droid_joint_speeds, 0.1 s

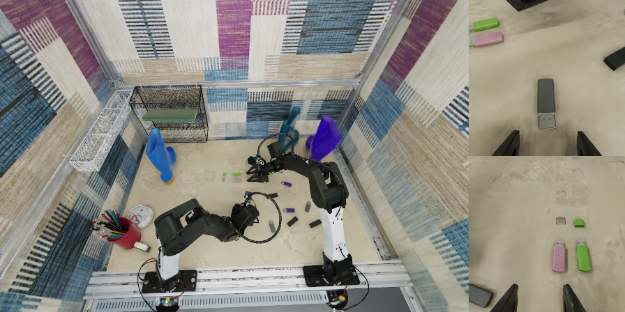R joints 18 127 92 -29 -52 -59, 425 -25 74, -1 83 -55, 100 0 -2, 40. L joints -60 109 42 23 -32 -24, 286 -5 22, 76 -26 -60, -34 -94 -2, 49. Camera -120 53 896, 64 -1 -77, -3 -100 -1

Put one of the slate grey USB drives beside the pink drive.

[0.00, 0.00, 0.00, 0.00, 0.00, 0.00, 0.57, -0.01, 0.00, 0.01, -0.02, -0.02, 0.00, 0.46]
